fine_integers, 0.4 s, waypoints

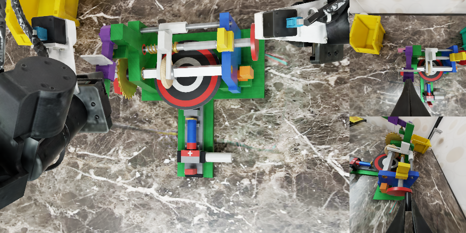R 469 -142 111, 12 87 -48, 97 1 26, 13. L 385 96 192, 56 1 -83, 0 -100 -1, 0. Camera 299 -189 692, 7 32 -95, 3 -95 -32
46897,-14182,11134,-14922,-17614,-11552,1297,38492,9634,19238,-29934,15,-9192,0

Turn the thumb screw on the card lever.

47433,-14275,10408,-15085,-17541,-11526,0,38738,9642,18228,-29979,-61,-9482,0
